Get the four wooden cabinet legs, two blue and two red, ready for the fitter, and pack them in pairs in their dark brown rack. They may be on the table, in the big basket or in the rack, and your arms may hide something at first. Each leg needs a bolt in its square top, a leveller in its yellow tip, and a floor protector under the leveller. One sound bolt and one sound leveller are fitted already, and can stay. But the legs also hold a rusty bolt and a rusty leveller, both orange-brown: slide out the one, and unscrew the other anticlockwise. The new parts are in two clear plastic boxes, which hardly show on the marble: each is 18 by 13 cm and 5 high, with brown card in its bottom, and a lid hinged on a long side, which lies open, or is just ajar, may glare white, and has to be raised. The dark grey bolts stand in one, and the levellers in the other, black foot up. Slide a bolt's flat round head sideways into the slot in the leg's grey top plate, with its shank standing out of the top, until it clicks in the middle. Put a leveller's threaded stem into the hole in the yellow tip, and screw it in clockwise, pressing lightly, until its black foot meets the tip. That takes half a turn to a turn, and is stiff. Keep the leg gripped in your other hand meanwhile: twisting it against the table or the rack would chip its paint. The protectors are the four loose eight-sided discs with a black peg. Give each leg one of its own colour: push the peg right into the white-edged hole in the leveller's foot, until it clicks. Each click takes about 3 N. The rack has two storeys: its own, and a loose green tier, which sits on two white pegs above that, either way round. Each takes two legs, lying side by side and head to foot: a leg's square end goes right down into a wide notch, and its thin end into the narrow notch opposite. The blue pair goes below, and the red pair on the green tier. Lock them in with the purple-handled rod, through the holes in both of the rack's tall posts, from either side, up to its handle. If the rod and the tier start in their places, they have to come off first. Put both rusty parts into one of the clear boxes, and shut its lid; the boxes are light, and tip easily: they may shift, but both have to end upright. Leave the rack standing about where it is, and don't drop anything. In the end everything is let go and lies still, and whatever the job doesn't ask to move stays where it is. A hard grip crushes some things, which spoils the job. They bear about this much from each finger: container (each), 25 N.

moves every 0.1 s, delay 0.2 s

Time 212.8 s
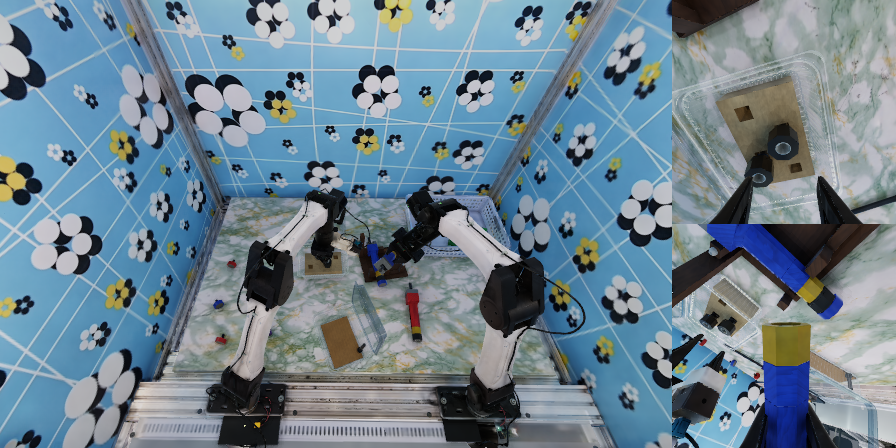C550 R540686367443582493563538432026 L492702381500600499480499402043

L500502500
L500505500
L501513500
L501519500
L501517500
L502514502
L502513502
L502514501
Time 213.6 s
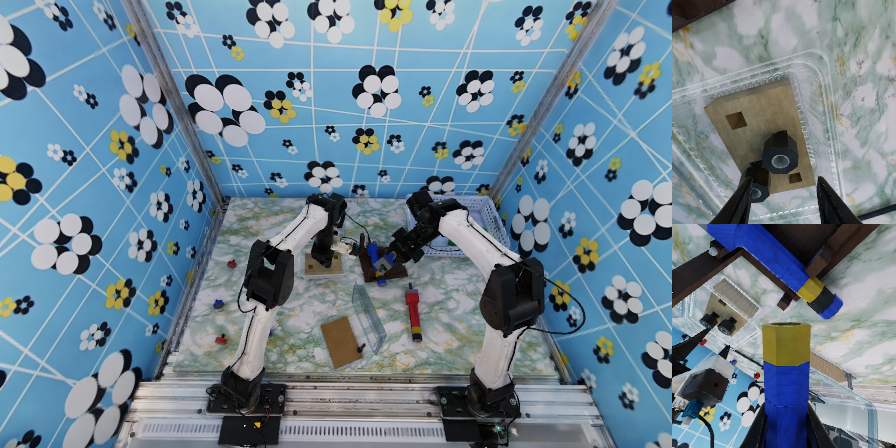C550 R540686367443582493563538432026 L492706381499600498480498402043

L502511500
L502510501
L502511500
L501512499
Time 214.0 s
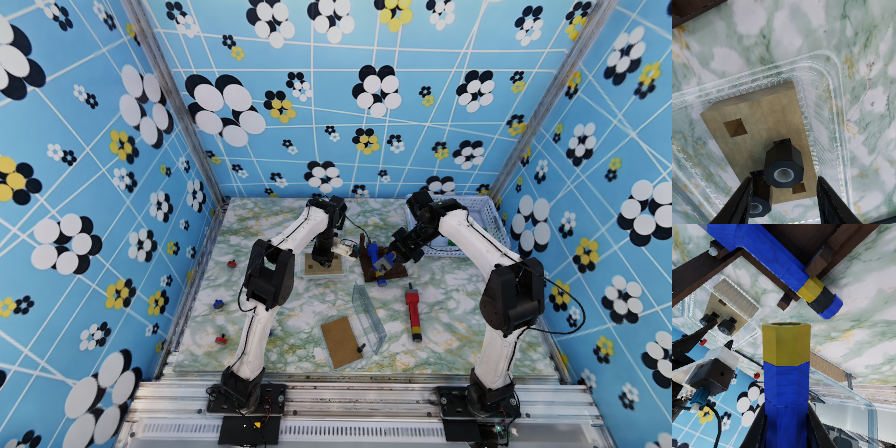C550 R540686367443582493563538432026 L492709381500600499480499402043

L501511499
L501509499
L501507499
L501506498
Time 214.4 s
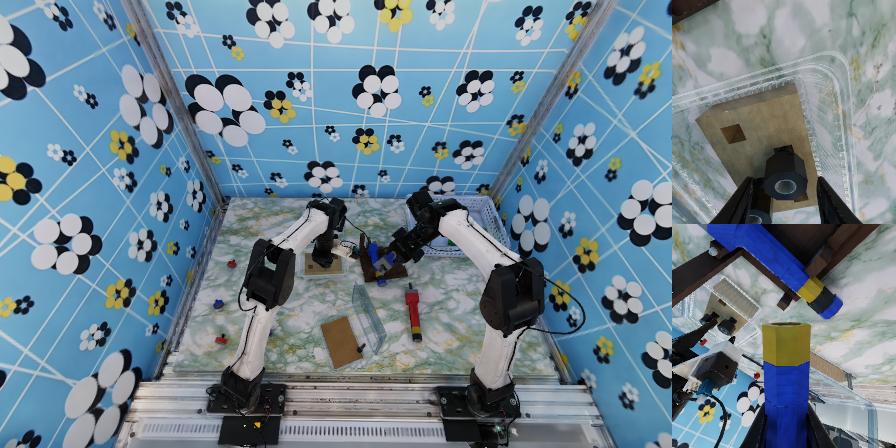C550 R540686367443582493563538432026 L492711381500600499480499402043

L501505498
L500505498
L500504498
L500502499
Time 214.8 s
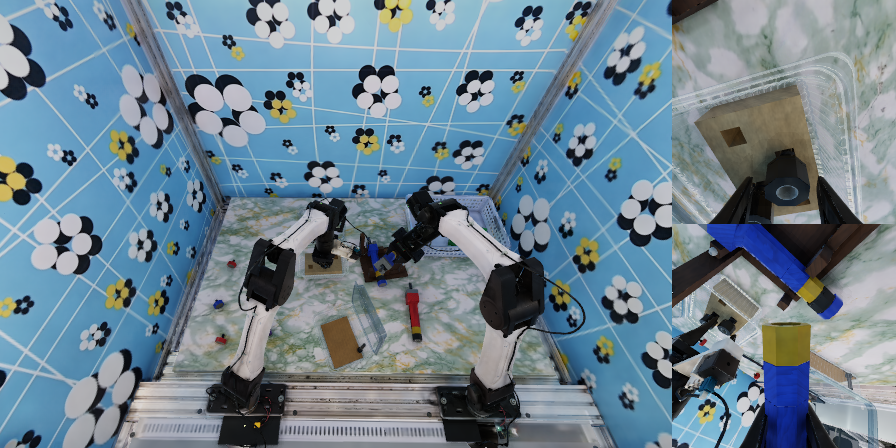C550 R540686367443582493563538432026 L492712381500600499480499402043

L500501500500500500460
L500500500501500500460
L500500500500500500474
L500500500500500500473
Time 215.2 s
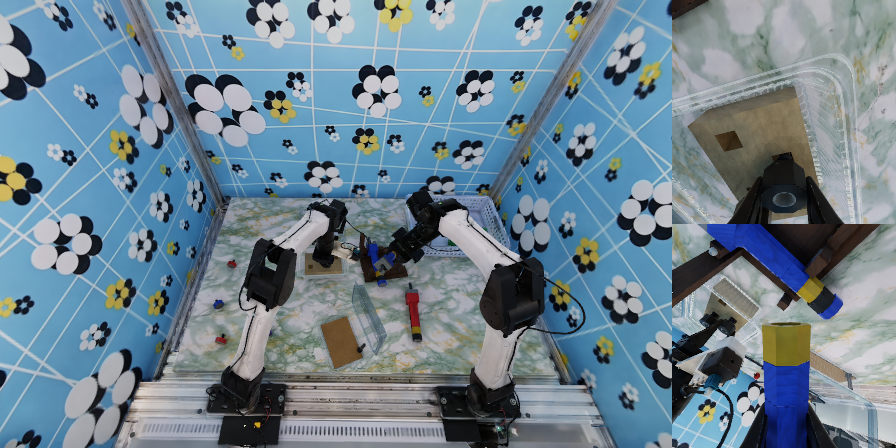C550 R540686367443582493563538432026 L492713381499600499480499402028

L500500500500500500473
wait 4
L500497500
L501494500
R500500500512483501490 L501485500
R500500500525466503490 L501477499
R500500500535452504490 L501470500
R500500500540445504490 L501468498
R499498501543441504490 L499473496
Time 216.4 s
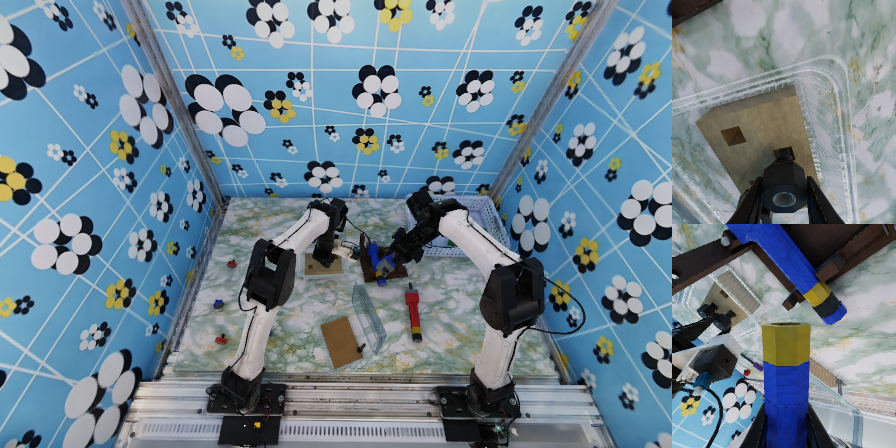C550 R540687367443582493575548454026 L493709381500600500479500402028

R499498501545439505490 L499480495
R499498501546437505490 L498487495498477500490
R499498501546437505490 L499491496498454499490
R500498501546437505490 L499493498498435499490
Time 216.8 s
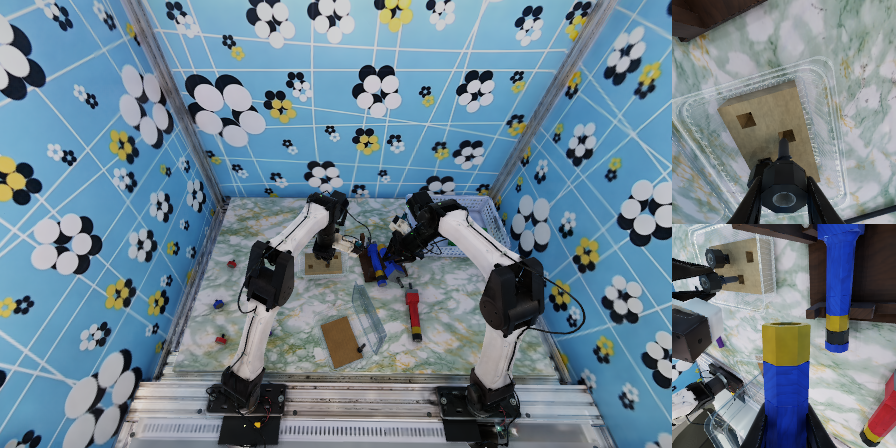C550 R540687367443582493579557521026 L493703381500600500483500401028

R500498501546437505490 L500493499499425499490
R500498501547436505490 L500493500499420499490
R499498501547436505490 L501495500499418499490
R499498501546436505490 L501495500499417498490
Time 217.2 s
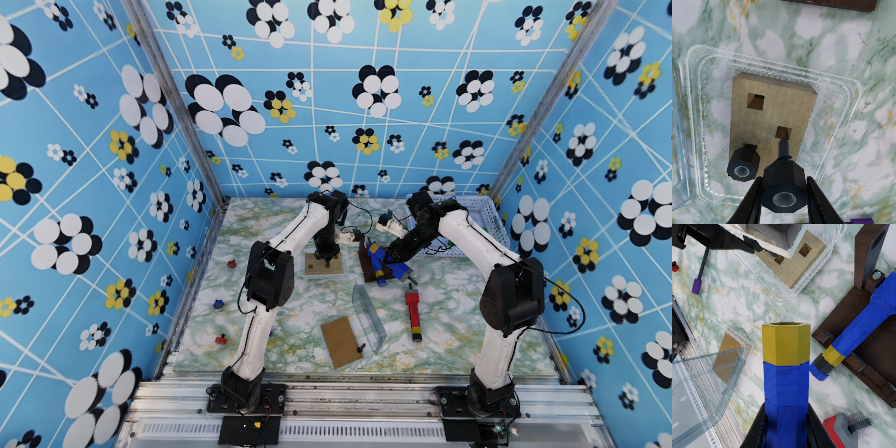C550 R539687367443582492545539581026 L493703380500600499546499411028

R499498500546437505490 L501497501499416498490
R498497501534454505490 L501497501499416498490
R496497503523471506490 L501497501499415498490
R491495505513485511490 L501497501499415498490
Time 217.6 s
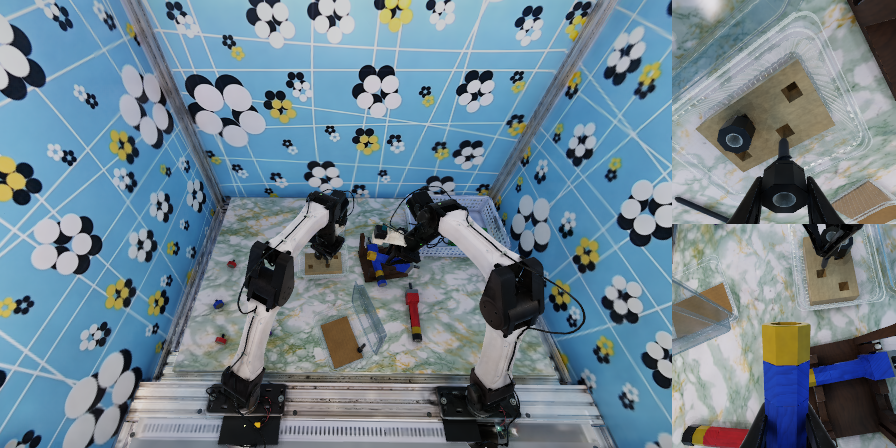C550 R539686368443581493490502599026 L493702380500600499595500470028

R486494506508491515490 L501497501499415499490
R481492506505494520490 L501497501499415499490
R481490508504495523490 L501497502499415499490
R483490509504496523490 L500498501499415499490
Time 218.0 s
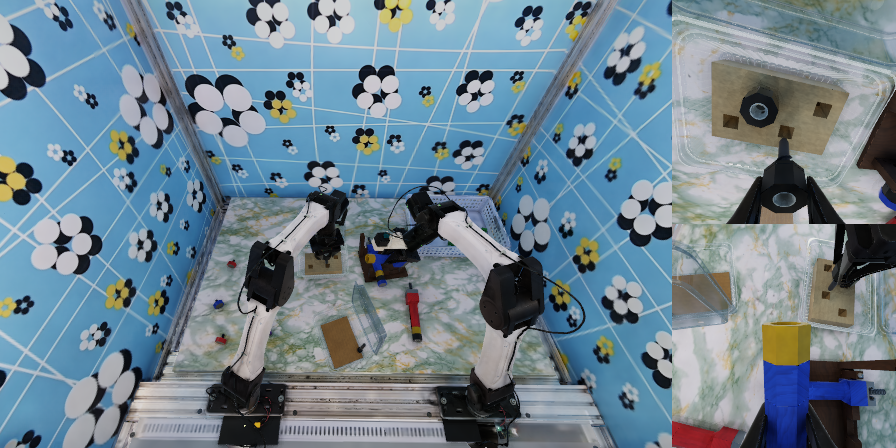C550 R536686368436576493478490597026 L493702381501600500588499548028

R484489509504497523490 L500498501499415499490
R488491507503497519490 L500495499499439498490
R490492505503497516490 L501492498500462498490
R493492504502498512490 L505480494503481494490
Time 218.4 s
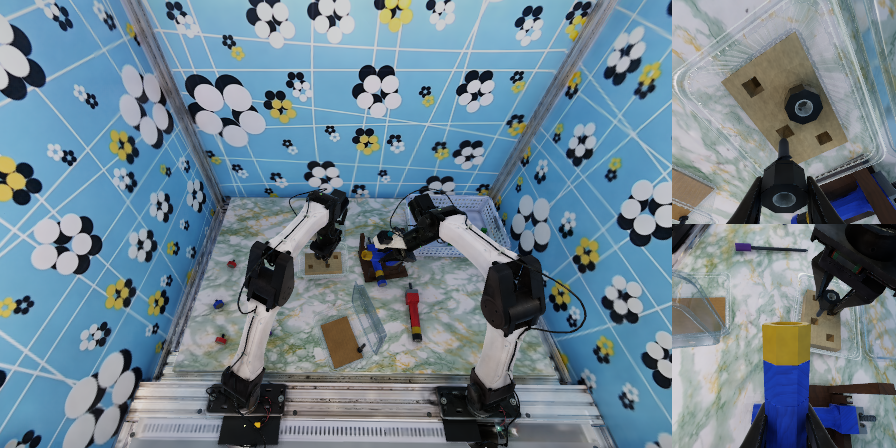C550 R532686370423563493478484596026 L493702381501600501530499596028

R495494503501498508490 L509468489505492490490
R497495502501499506490 L514455484508497486490
R498496502501499504490 L517444485511500483490
R499497502500499504490 L516450487510501485490
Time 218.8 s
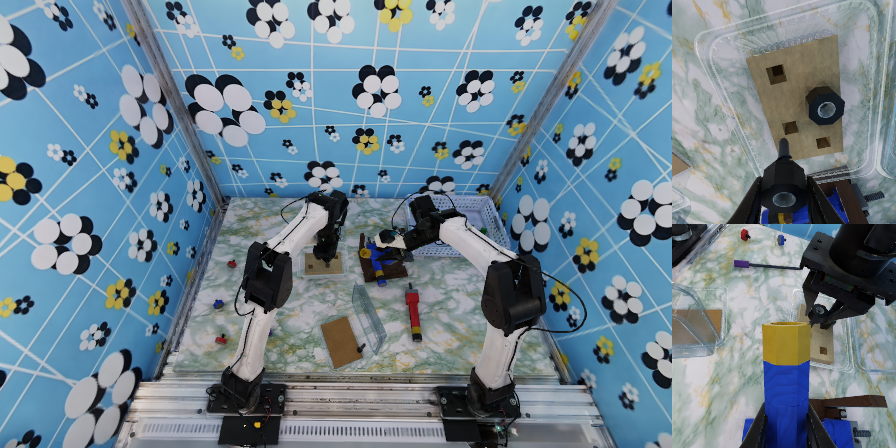C550 R531684370419558493478481596026 L495698378507600502515497599028

L516454487509503484490
L516459485508504484490
L514466486507503486490
L516460486509504484490
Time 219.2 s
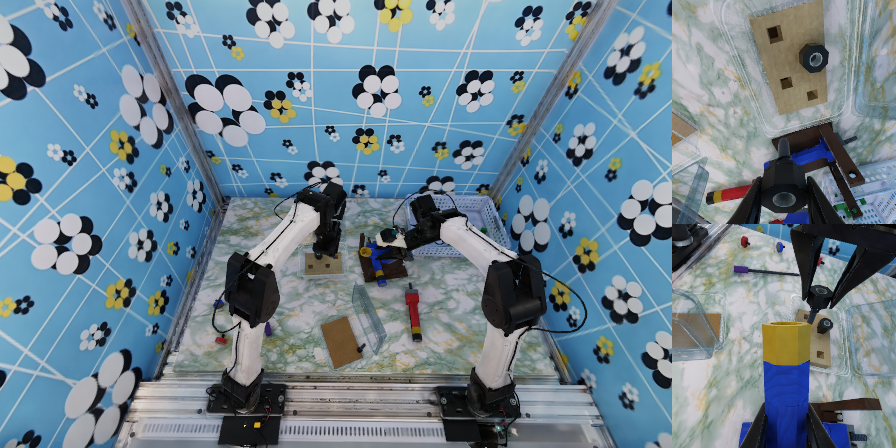C550 R531683371417555493478480596026 L499685374521597512515484598028

L518457486510505482490
L515464489509504484490
L515465490509505484490
L514469492509505484490
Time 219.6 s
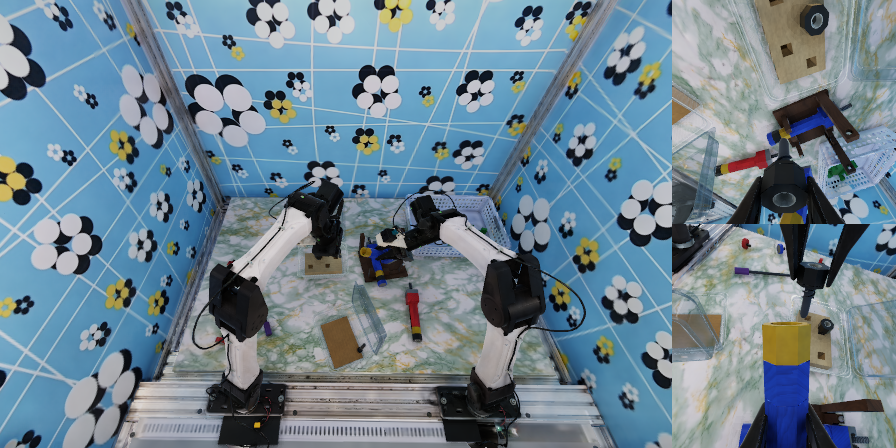C550 R531684371417555492478481596026 L502675368535592518516476596028

L514471492509505485490
L511475495507504488490
L512475496508504488490
L511478496508504488490
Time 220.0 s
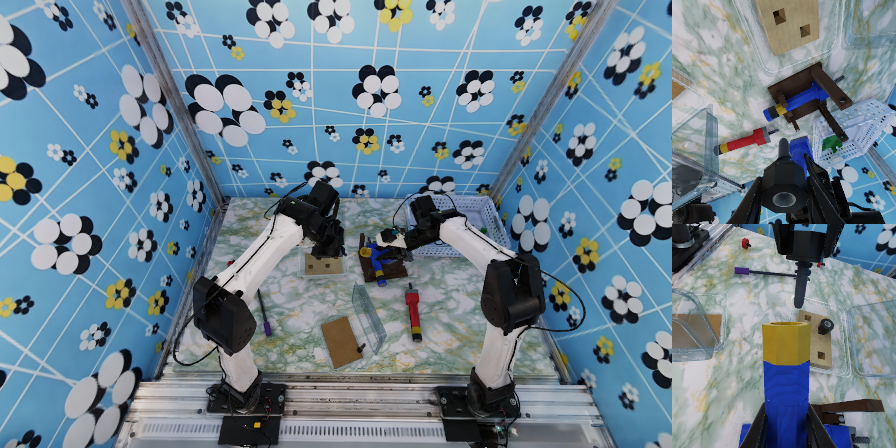C550 R531684371417555492478480596026 L505670365546586521516468594028

L510479495508504488490
L510477496509504488490
L510477499509503489490
L510480498510504487490
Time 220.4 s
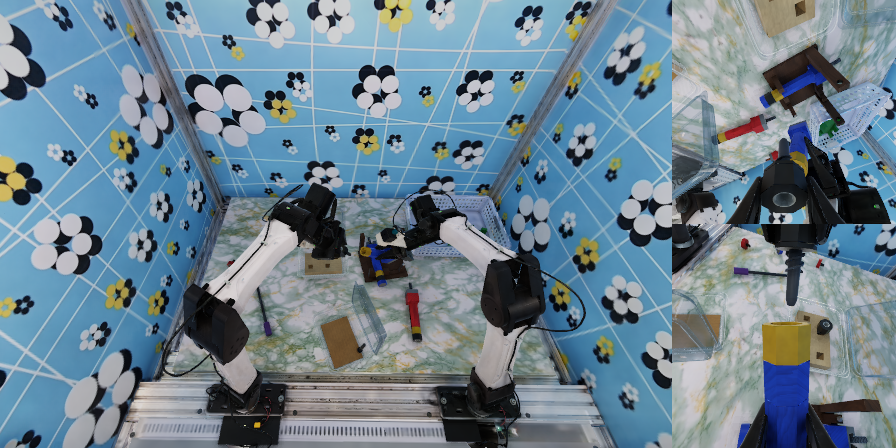C550 R531683371417555492478480596026 L507667364553582523516463592028

L511482497512505484490
L509483498511505485490
L509481502511504486490
L509480505511503487490
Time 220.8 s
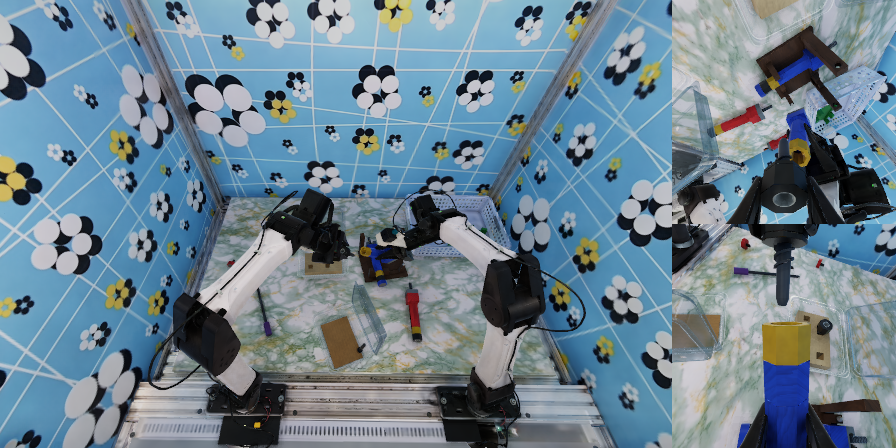C550 R531683371417555492478480596026 L508668361561575525515458589028

L507483505509503490490
L505483505507502493490
L504481506506501494490
L502483505506501495490
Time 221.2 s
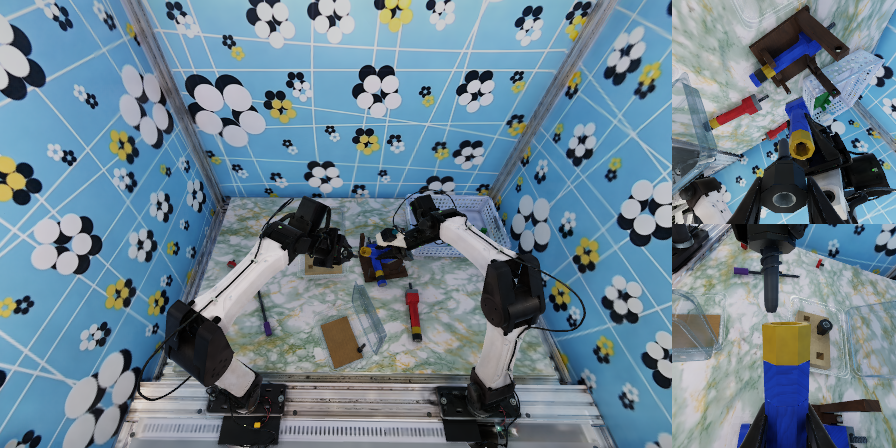C550 R531683371417555492478480596026 L510667360566570527515453587028

L501483505505501495490
L500485504505500496490
L500488503504500497490
L501492501
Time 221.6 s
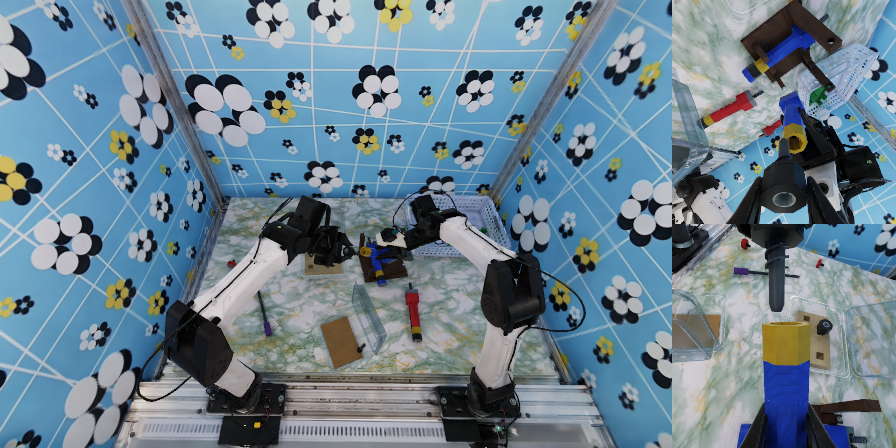C550 R531683371417555492478480596026 L510665361569567528513450586028

L501497501
hold
hold
hold
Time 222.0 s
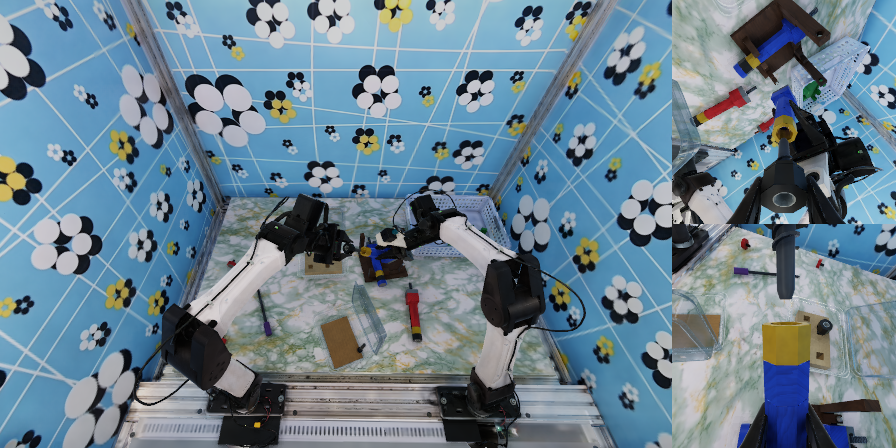C550 R531683371417555492478480596026 L511662362570565530512448584028

hold
L501502501
L503504502
L505505502
L505506502
L505507502
L503508502
L503509502
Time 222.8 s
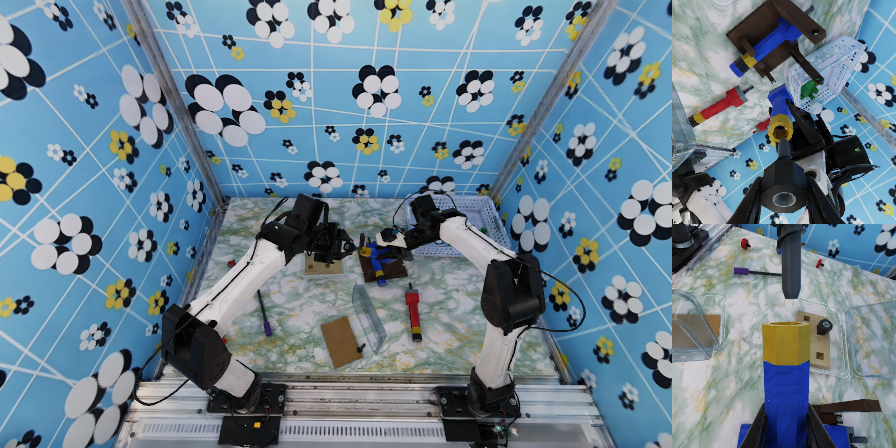C550 R531683371417555492478480596026 L511662362570564531512446583028

L502509502
L502509501
L502510501
L502510501
L502509501
L502509501
L501506500
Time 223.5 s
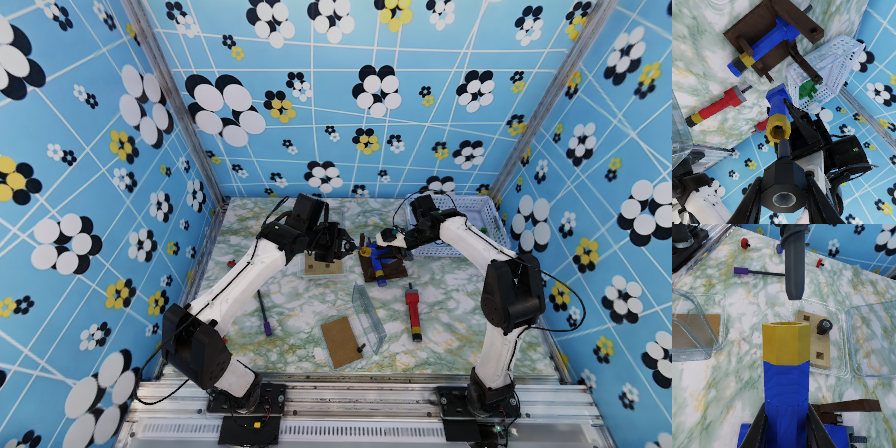C550 R531684371417555493478480596026 L512662363570564531512447584028

L500503500
hold
hold
hold
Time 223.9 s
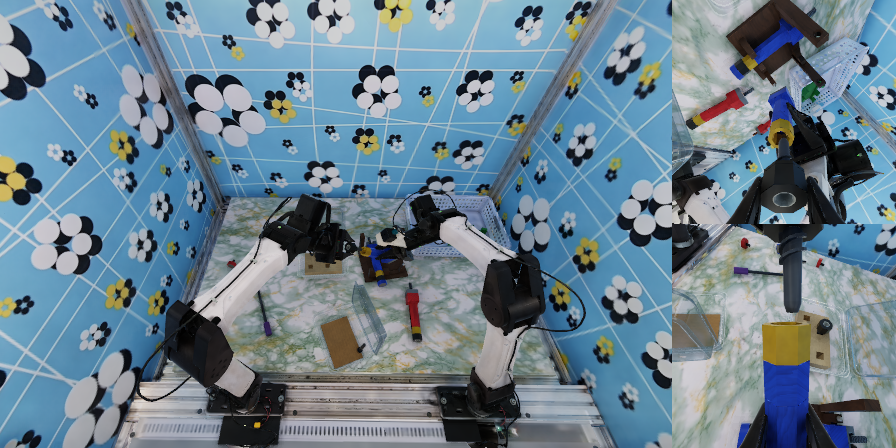C550 R531684371417555493478480596026 L512664363570565531512447584028

hold
L500502499
L500502498
L501501498
L501500498
L501498499
L501498499
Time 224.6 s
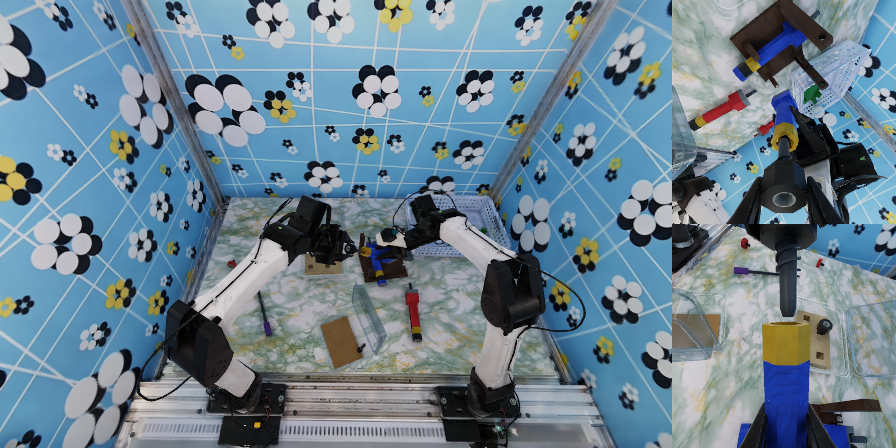C550 R531684371417555493478480596026 L512665363569566530512448585028

L500497499
L500497499
L500497499
L500497499
L500497499
L500497499
L500497500
L500497500
L500497500
L500497500
L500497500
L500498500
L500498500
L500498500
L500498500
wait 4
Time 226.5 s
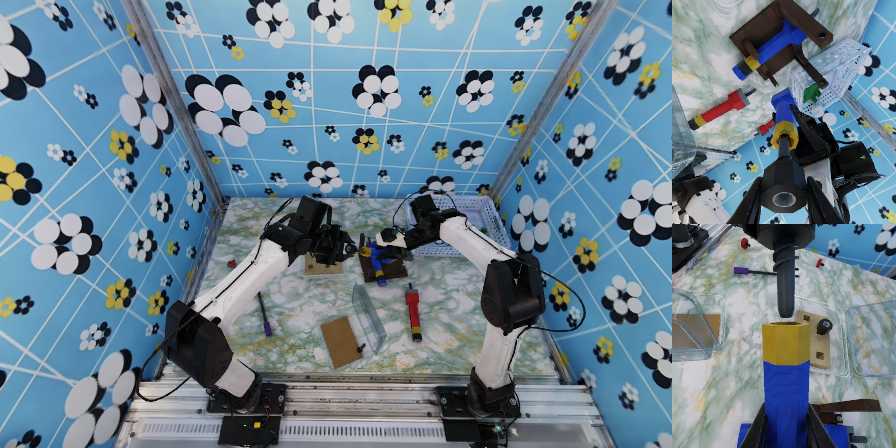C550 R531684371417555493478480596026 L512664363569565530512448584028

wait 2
L502501501
L503502501
L506504503500500499490
L508507504
L511512506
L512517507
L510520507
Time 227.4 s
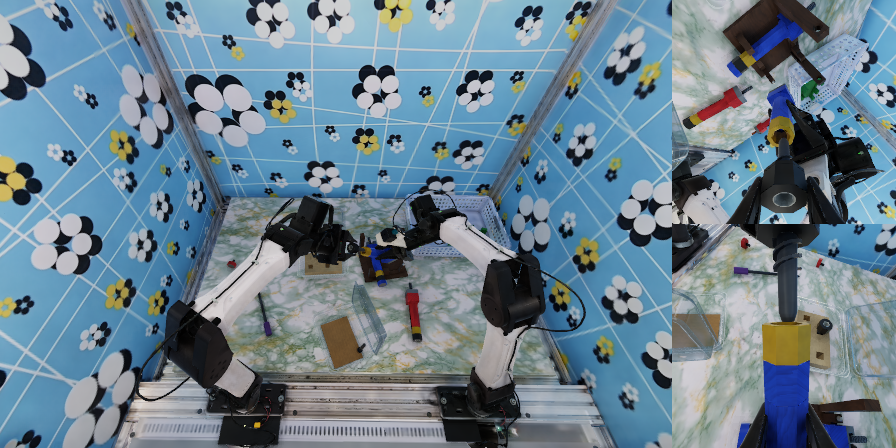C550 R531684371417555493478480596026 L514663363571563532511445583028

L511523507497499502490
R499498499 L511524507497500502490
R497497497 L511525506497500502490
R495497496 L512526506496501502490
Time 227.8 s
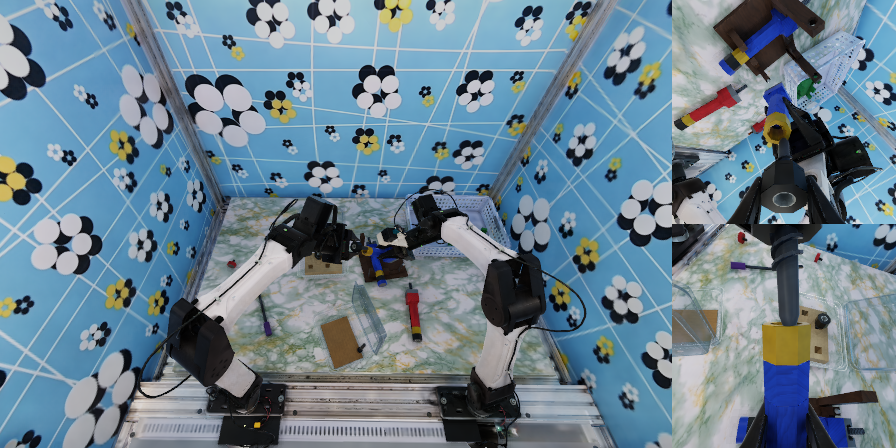C550 R533684372418557494480480596026 L516664364571562533510444583028

R494496496500498503490 L511525505496501502490
R493495495500498503490 L512525505496501501490
R493494494500498504490 L513526506497501501490
R493493494499498504490 L513525505497502501490
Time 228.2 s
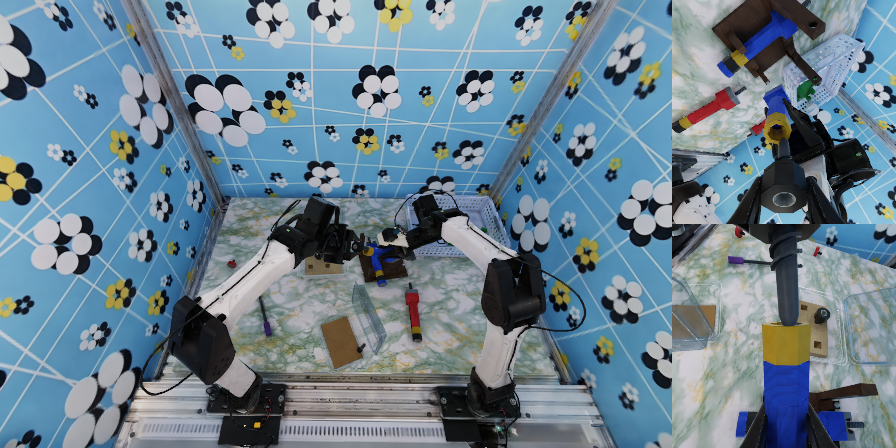C550 R533685373419558495480480596026 L517665365570563534510445583028

R492493493499498504490 L513524505497502501490
R491492492499497505490 L512523504497502502490
R491492492499497505490 L511523504497502502490
R490492492499497505490 L511523504512516509490
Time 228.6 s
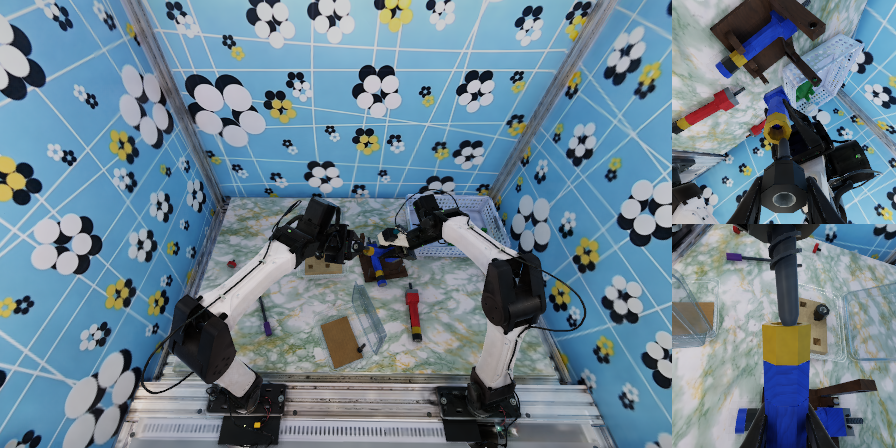C550 R534686373420559496481480596026 L517665365570563534509445583028

R490492492499497505490 L511523503528530516490
R490491492499497505490 L511522503541541522490
R490491491499497505490 L511522503548547525490
R490491491499497506490 L511522503552550527490
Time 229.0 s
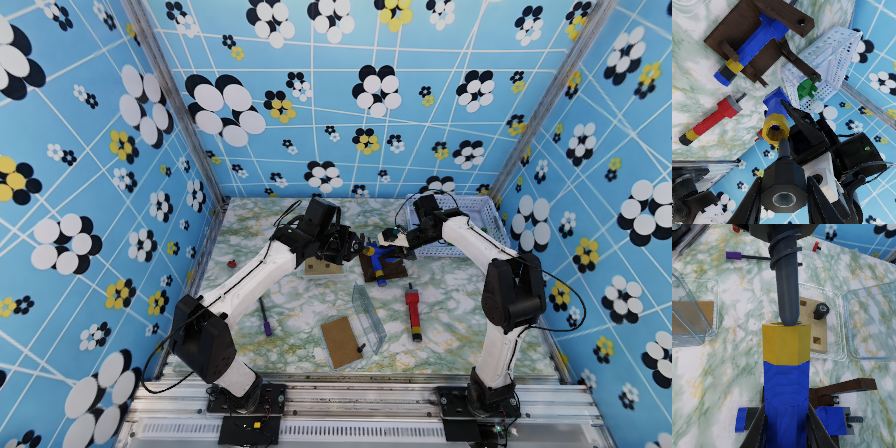C550 R534686374420560496481480596026 L518665365570563534528432567028

R490491491499497506490 L510522503554552528490
R490491491499497506490 L510522504555553528490
R490491491499496506490 L510522504555554529490
R490491491499496506490 L510522503556554529490
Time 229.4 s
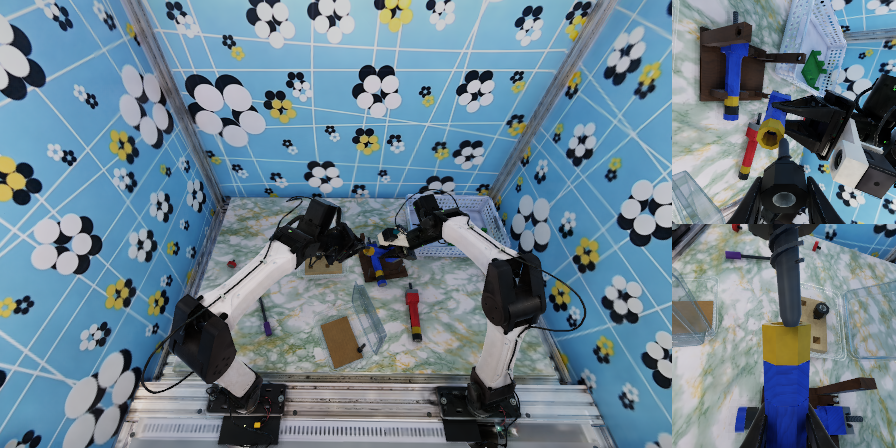C550 R534686374420560496481480596026 L518665365570563533565424507028

R490491491499496506490 L510522503556554529490
R490491491499496506490 L510522503556554529490
R495494494500498503490 L506522503555552529490
R502498500 L502516504556552528490
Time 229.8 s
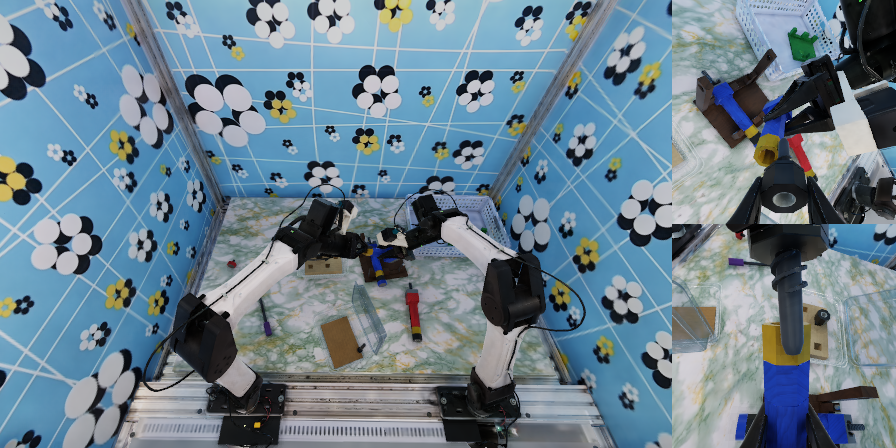C550 R531684371417556493478481596026 L520667365571563532566457439028

R502498500 L502516504556552528490
R502498499 L502515504556552528490
R502498499 L502516503556552528490
R503499500 L502516503556552528490
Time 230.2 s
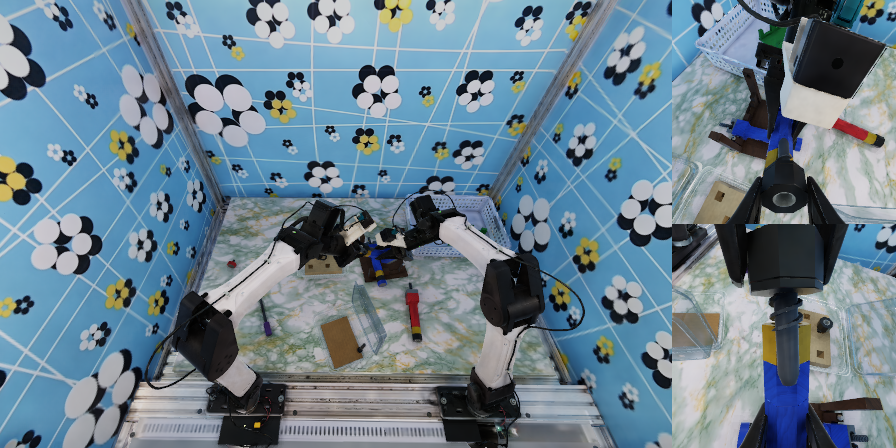C550 R531684371417555492478481596026 L520667365570564532530514406028

R503499500 L502517503555551528490
R502499500 L502516503555551528490
R502499500 L501517503555551528490
L501517502539538522490
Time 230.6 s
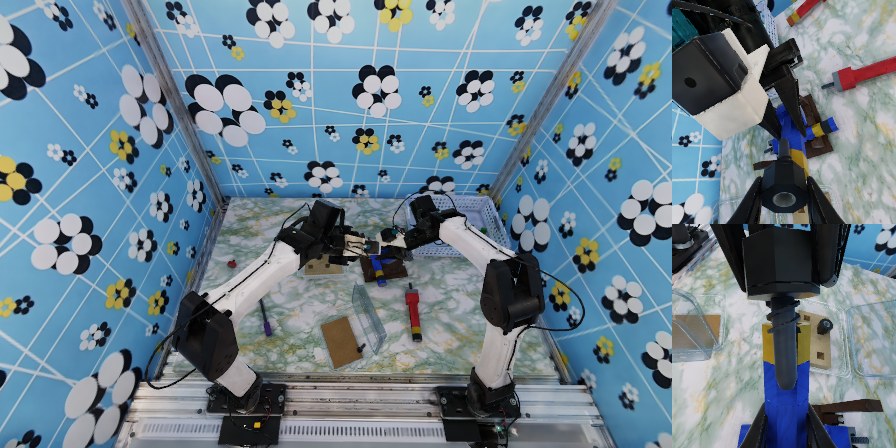C550 R531684371417555492478481596026 L520667365570563533477564426028

L501517502523524514490
L501518502510513509490
L500518502503507506490
L500519503500503504490
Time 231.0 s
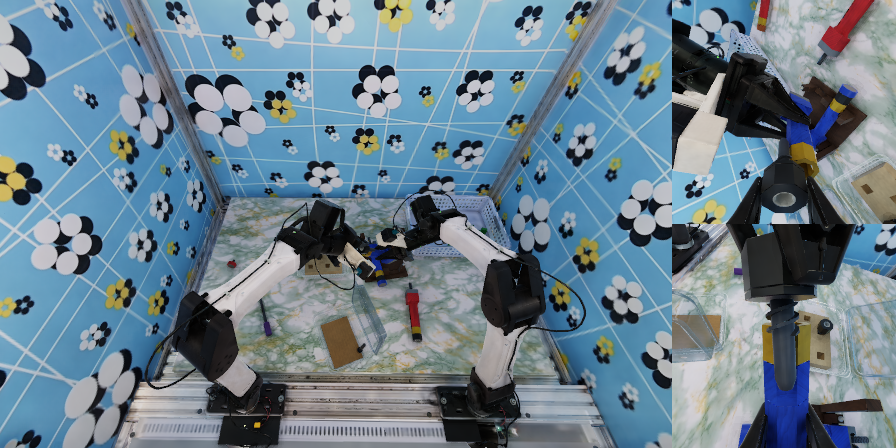C550 R531684371417555492478480596026 L520667365570563533449577462028

L500519503498502504490
L500518502497501503490
L499515501497500502490
R498497499 L498513499496499502490
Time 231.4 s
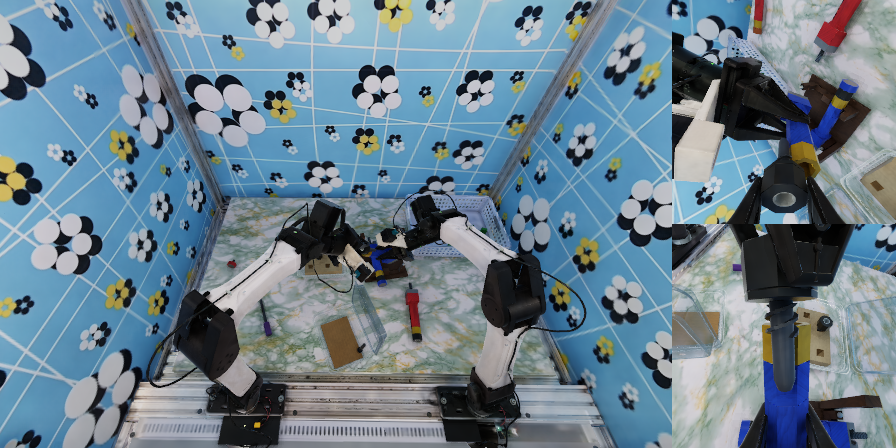C550 R532685372418557494479480596026 L521668365571563532446577467028

R497495498500499503490 L498511498496499502490
R496495498499499503490 L498510497496499502490
R496495498500499503490 L497510498496499502490
R496494498500499503490 L497509498496499502490
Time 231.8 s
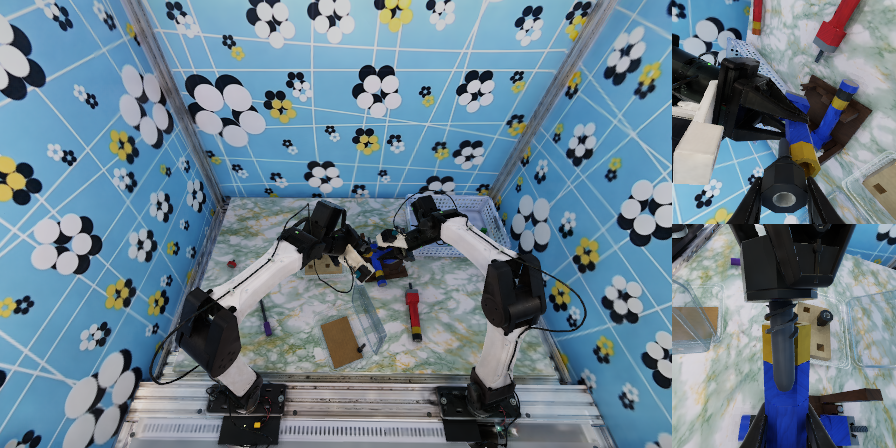C550 R532685372419558494479481596026 L522669366571563532446578467028

R496494499500499503490 L497509498496499502490
R496494499500499503490 L496507497496499502490
R496494499500499503490 L495505496496499502490
R496494499500499503490 L492500494496498502490
R496494499500499503490 L488495492495498502490
R496494499500499503490 L485489490495497502490
R497495499500499503490 L482483489494496501490
R499497501 L480480488494496501490
R502500503 L479477489495495501490
R505502505502502497490 L477478490496495501490
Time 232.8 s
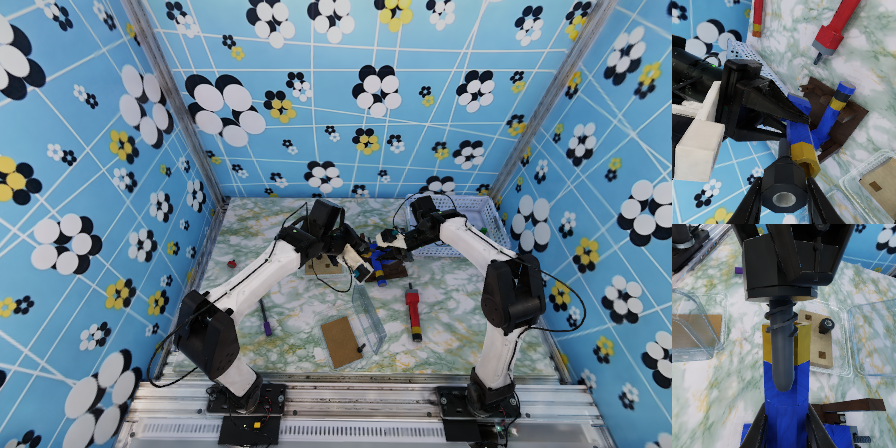C550 R530683370416553491478481596026 L520666364571564530446577465028

R507505506502502496490 L474478490496494500490
R508506507501503495490 L471482492497494500490
R509508507501503495490 L470486493498495500490
R509509507501503495490 L473491494498495501490
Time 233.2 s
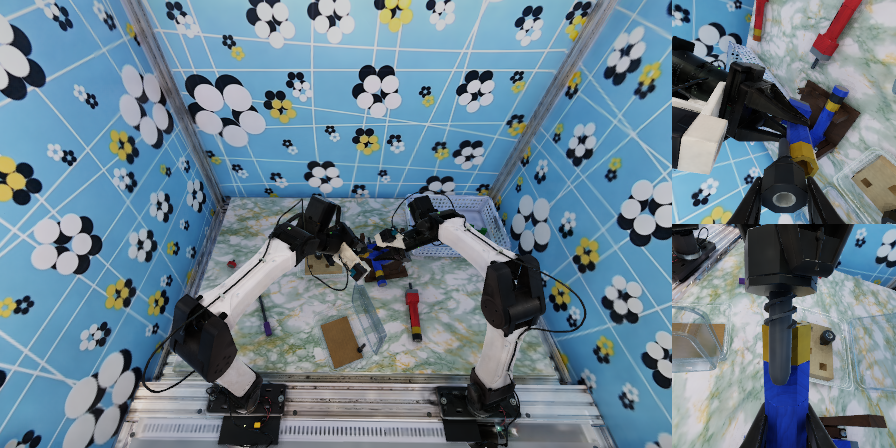C550 R529682369415552490477480595026 L516663362571564529447576462028

R509509506500503495490 L476496494498496502490
R508509506500503495490 L478500494498496503490
R508509506500503495490 L479501495483482497490
R507507505500502496490 L481500495467469490490
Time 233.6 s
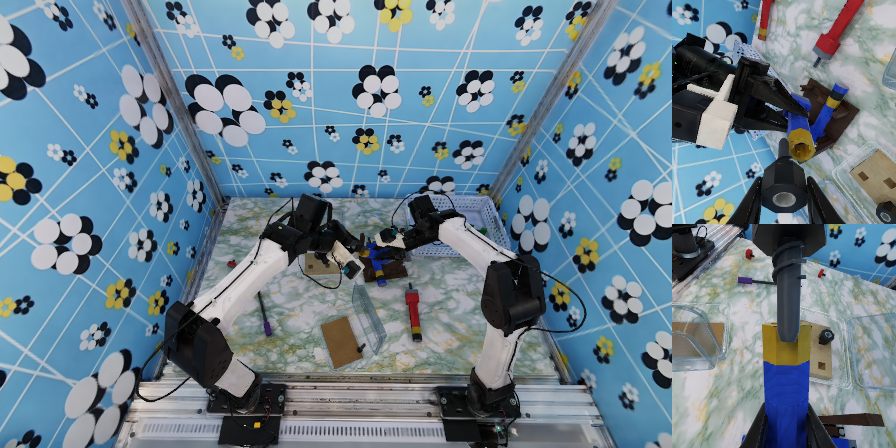C550 R529682370416553491477479595026 L514661362573562529449577462028

R503506502 L486496495455458483490
R497507497 L494484497453453477490
R496508496499499497490 L497480499452450474490
R497508496 L498478500451448473490
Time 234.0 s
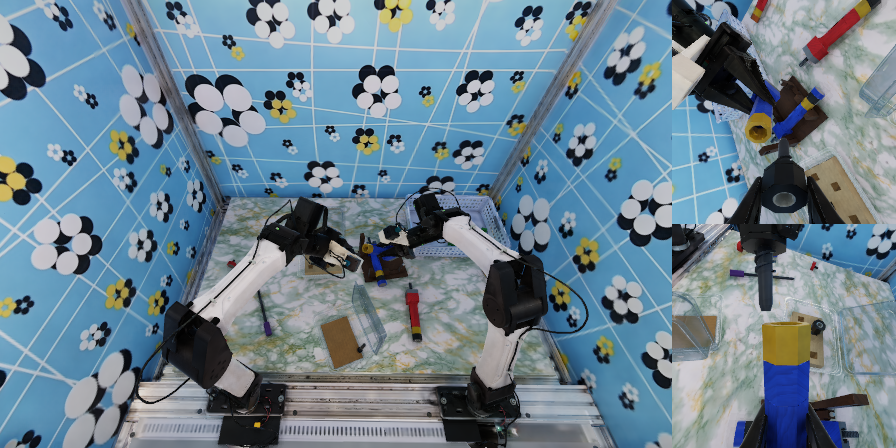C550 R532682373416554495480478596026 L509667361567570527472557423028

R497507496 L499477501451447472490
R498506496 L499477501451446472490
R499505497 L500476501451446472490
R500505498 L500476501451447472490
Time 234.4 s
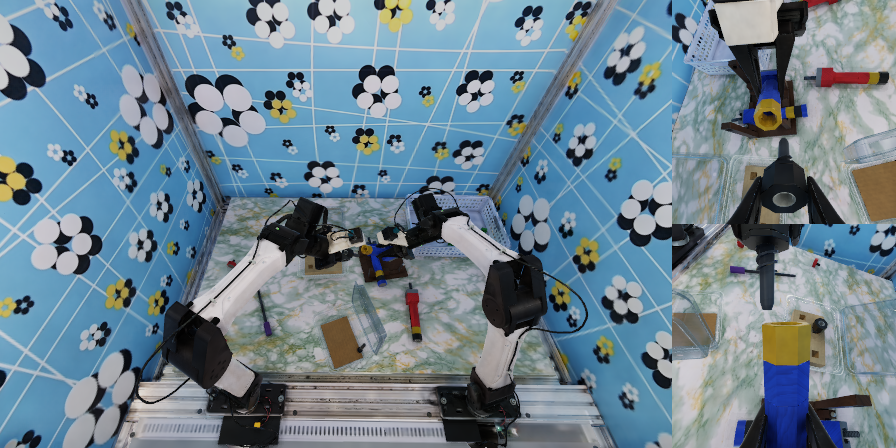C550 R531682372417555494479478595026 L509667360566570526526511404028

R500504498 L500476501451447471490
R500504498 L501475501452447471490
R500503499 L501475502452447471490
L501475502452447471490
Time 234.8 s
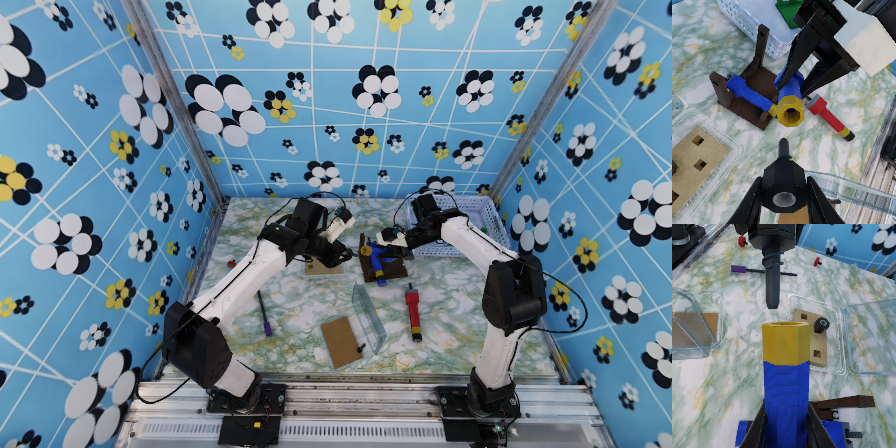C550 R531683372417556494479479595026 L509668360566570526567459438028

L501475502452447471490
L501475502452447471490
L501475502452447471490
L501475502452447471490
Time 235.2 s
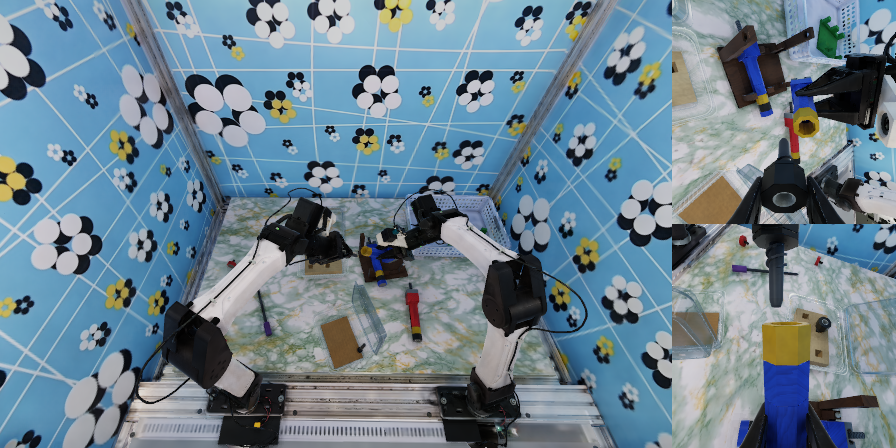C550 R531683371417556494479479596026 L509668360567570526569429515028

L501474502452447471490
L501475503452447471490
L502476503467462478490
L503476504482476484490
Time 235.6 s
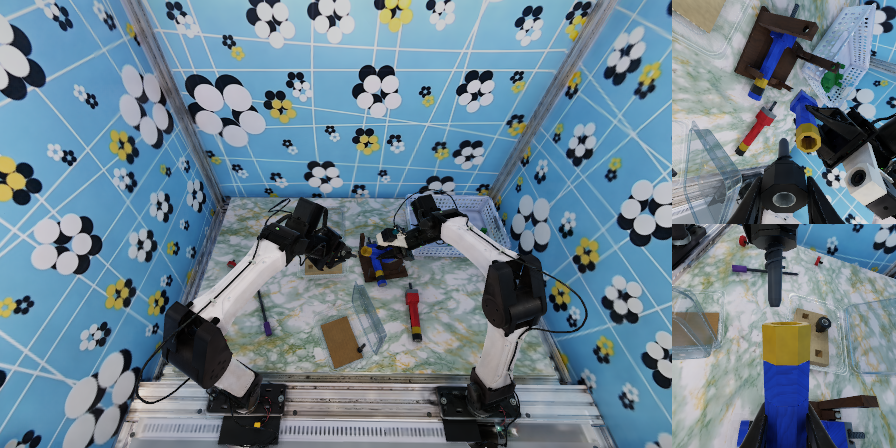C550 R531683371417556494479479596026 L509668360567570527536439570028

L505478505494488489490
L507480506500493492490
L507480505504496493490
L507481505505498494490
